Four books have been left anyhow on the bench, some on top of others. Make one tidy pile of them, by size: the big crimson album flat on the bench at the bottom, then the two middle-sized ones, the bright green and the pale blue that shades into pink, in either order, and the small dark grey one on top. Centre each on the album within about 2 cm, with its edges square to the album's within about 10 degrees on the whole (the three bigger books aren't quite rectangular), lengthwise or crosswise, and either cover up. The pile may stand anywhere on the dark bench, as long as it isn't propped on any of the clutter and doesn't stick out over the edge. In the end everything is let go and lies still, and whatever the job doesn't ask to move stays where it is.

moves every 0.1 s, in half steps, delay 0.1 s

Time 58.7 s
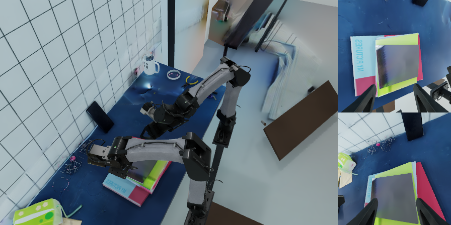C548 R473718419427567511547538580064 L455720382495586551541456580063

R555510545506502492500 L508496455503504501500
R546506535 L502496461501506504500
R527502523501500497500 L499496479502508506500
R516504518 L500496487501508504500
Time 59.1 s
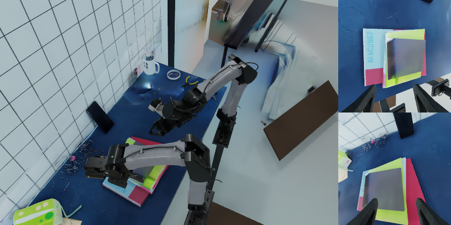C548 R481718424428569511547536580064 L455720373495587549540456581063

R506504513 L499496498501506504500
R502504512
R502502512
R502502512 L499498503
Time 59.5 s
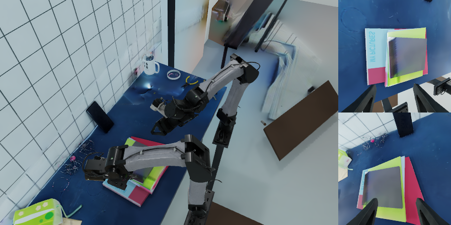C548 R483719424428569510547537580064 L455720372495587549541457580063

R501500510 L499498503
R501500508 L499498503
R500500506 L499498503
R499498504 L499498503
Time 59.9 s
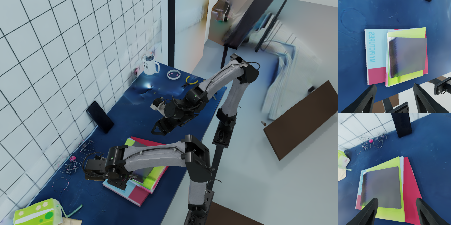C548 R483719425429570511548536580064 L455720372495587549543457580063

L499498503
hold
hold
hold
L501498504
